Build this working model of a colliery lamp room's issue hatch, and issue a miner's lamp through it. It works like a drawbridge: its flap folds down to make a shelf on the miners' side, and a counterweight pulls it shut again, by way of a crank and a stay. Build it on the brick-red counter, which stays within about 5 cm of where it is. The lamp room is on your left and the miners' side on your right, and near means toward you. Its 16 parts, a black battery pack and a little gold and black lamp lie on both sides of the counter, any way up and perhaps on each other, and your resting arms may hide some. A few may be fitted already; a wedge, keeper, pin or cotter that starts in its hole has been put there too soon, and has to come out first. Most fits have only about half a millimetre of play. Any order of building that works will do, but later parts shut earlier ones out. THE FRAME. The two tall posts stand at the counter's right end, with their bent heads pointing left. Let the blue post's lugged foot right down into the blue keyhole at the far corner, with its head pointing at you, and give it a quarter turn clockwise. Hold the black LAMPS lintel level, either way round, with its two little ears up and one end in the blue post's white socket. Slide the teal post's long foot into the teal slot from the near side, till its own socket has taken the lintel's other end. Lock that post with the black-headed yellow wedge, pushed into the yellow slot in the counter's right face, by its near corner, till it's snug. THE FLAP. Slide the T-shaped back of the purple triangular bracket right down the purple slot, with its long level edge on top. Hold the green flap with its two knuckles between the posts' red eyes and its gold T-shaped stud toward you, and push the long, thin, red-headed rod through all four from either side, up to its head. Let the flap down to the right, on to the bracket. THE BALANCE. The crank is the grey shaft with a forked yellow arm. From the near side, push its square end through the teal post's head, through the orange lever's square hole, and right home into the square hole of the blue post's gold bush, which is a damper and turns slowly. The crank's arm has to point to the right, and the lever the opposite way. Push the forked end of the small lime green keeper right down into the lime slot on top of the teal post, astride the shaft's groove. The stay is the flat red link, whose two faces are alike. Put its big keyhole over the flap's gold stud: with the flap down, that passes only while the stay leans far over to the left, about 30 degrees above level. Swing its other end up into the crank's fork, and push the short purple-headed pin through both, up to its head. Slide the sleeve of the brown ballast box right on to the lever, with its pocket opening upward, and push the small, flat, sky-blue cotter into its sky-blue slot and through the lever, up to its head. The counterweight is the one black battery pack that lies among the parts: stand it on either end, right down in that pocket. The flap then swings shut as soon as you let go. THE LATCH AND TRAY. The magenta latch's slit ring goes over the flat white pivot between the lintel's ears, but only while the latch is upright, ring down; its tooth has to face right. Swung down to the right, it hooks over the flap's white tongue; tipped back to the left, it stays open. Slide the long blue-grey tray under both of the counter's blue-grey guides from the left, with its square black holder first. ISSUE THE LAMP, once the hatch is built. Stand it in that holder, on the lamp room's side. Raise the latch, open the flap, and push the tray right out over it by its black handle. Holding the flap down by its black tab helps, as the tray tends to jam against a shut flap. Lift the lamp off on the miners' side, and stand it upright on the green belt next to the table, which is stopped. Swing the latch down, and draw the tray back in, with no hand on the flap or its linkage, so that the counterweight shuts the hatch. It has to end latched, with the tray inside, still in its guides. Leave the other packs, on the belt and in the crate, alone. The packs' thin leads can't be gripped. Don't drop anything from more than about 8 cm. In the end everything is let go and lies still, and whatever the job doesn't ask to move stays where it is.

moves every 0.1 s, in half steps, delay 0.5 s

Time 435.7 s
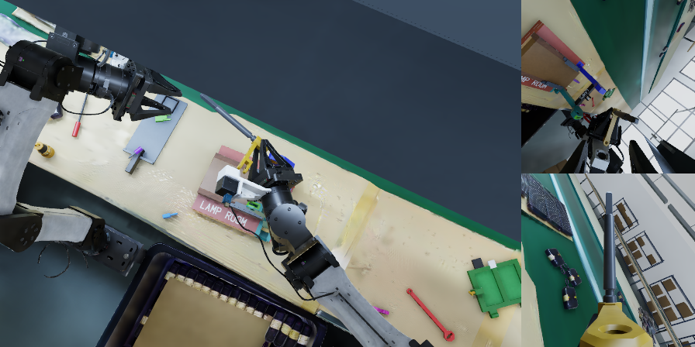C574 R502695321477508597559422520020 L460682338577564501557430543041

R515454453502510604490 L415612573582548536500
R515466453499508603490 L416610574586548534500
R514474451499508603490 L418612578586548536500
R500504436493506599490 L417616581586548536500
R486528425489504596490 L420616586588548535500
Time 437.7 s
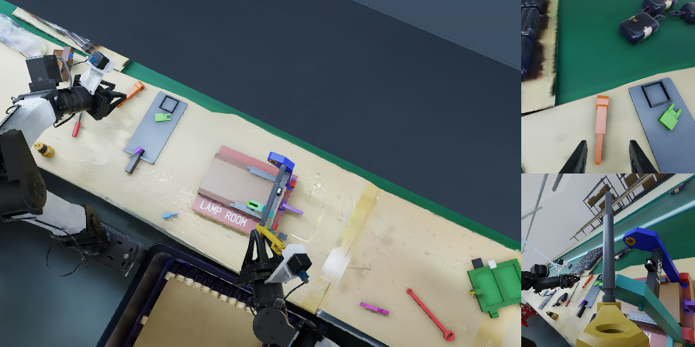C574 R500713279483508598575566508020 L413746374553568551573494432041

R486520411491502569490 L504524494502506499500
R461494425494496570490 L506518490
R449484440494492565490 L507518488
R442476459493490554490 L506520486495504498500
R433466468495486549490 L506520484494504496500
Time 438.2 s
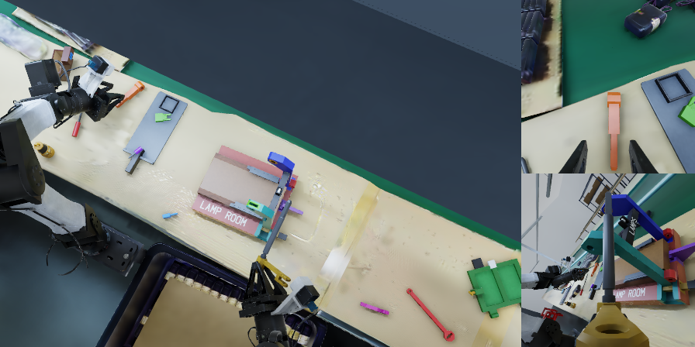C574 R500724263480511597556583502020 L411751377553566553570501429041

R420446477498482546490 L506518484494502496500
R413440482500478542490 L504512489
R429462506499484530490 L504506494
R451484526498492519490
R479516539497502504490
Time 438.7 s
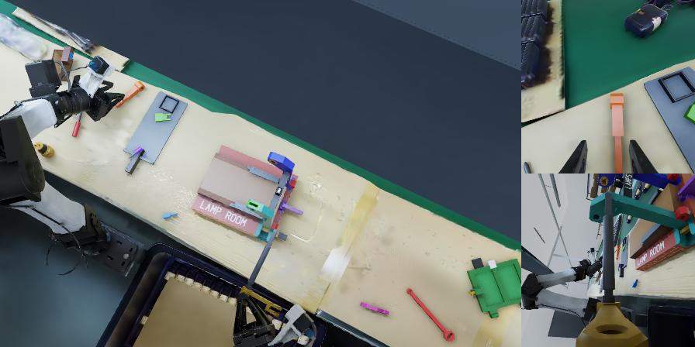C574 R490720251468504595519598502020 L411751377554565554569503428041

R498532546496508495490
R499532530496506493490
R494522514498502492490
R488518503498500492490
R487516502499498494490
